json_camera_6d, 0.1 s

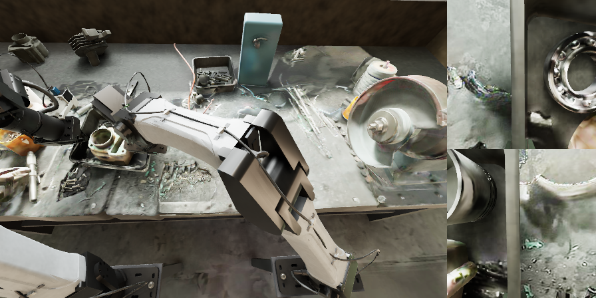R -219 -11 548, -28 16 95, 96 12 26, 6. L -422 -33 544, 5 19 98, 100 -8 -4, 8. Camera 538, 3 -50 -86
{"right": {"position": [-0.219, -0.011, 0.548], "rotation": [0.070, -0.980, 0.187, 0.959, 0.118, 0.258], "gripper": 0.006}, "left": {"position": [-0.422, -0.033, 0.544], "rotation": [-0.075, -0.979, 0.190, 0.996, -0.083, -0.036], "gripper": 0.008}}

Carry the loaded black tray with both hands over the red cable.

{"right": {"position": [-0.208, 0.009, 0.573], "rotation": [0.083, -0.980, 0.178, 0.979, 0.114, 0.170], "gripper": 0.000}, "left": {"position": [-0.409, -0.025, 0.580], "rotation": [-0.041, -0.978, 0.204, 0.990, -0.067, -0.122], "gripper": 0.000}}
